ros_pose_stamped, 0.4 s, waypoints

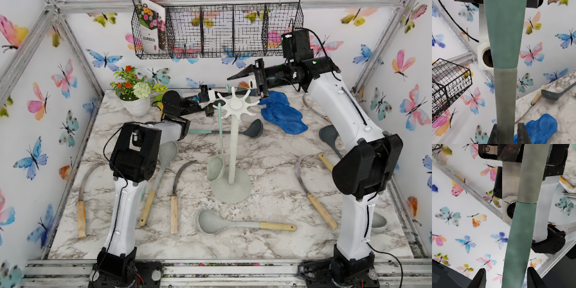R 420 -9 345, -2 97 -23, -74 -17 -65, 36. L 488 -9 239, 7 -98 21, -80 -18 -58, 13. Camera -106 31 835, 56 1 -83, 0 -100 -2
right_pose: {position: {x: 0.4205, y: -0.0087, z: 0.3452}, orientation: {x: -0.719, y: 0.312, z: 0.261, w: 0.564}}
right_gripper: {position: 0.0364}
left_pose: {position: {x: 0.4876, y: -0.0089, z: 0.2387}, orientation: {x: 0.306, y: -0.551, z: 0.705, w: 0.326}}
left_gripper: {position: 0.0125}

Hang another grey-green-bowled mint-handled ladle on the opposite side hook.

right_pose: {position: {x: 0.4238, y: -0.0344, z: 0.3345}, orientation: {x: -0.727, y: 0.311, z: 0.258, w: 0.555}}
right_gripper: {position: 0.0369}
left_pose: {position: {x: 0.4736, y: 0.0201, z: 0.2429}, orientation: {x: 0.391, y: -0.529, z: 0.638, w: 0.401}}
left_gripper: {position: 0.0000}
